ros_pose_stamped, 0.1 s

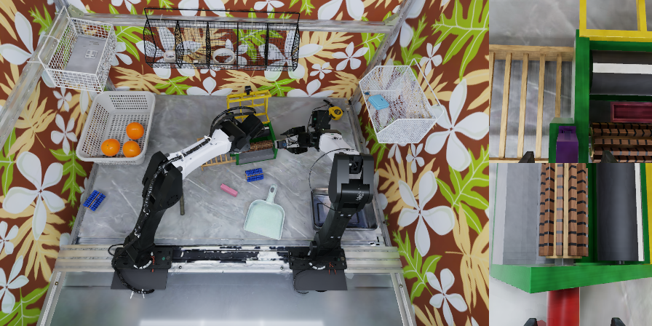R 447 -208 90, 41 61 -68, 77 16 62, 46. L 407 -2 123, 53 11 -84, 20 -98 0, 42. Camera -161 -26 981, 49 -2 -87, 0 -100 2
right_pose: {position: {x: 0.4474, y: -0.2082, z: 0.0899}, orientation: {x: 0.508, y: 0.761, z: 0.402, w: 0.003}}
right_gripper: {position: 0.0460}
left_pose: {position: {x: 0.4071, y: -0.0019, z: 0.1229}, orientation: {x: -0.954, y: -0.095, z: -0.282, w: 0.029}}
left_gripper: {position: 0.0419}

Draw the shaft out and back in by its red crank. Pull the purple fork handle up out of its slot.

right_pose: {position: {x: 0.4501, y: -0.2033, z: 0.0749}, orientation: {x: 0.521, y: 0.759, z: 0.390, w: 0.006}}
right_gripper: {position: 0.0469}
left_pose: {position: {x: 0.4075, y: -0.0027, z: 0.1126}, orientation: {x: -0.955, y: -0.092, z: -0.281, w: 0.027}}
left_gripper: {position: 0.0416}
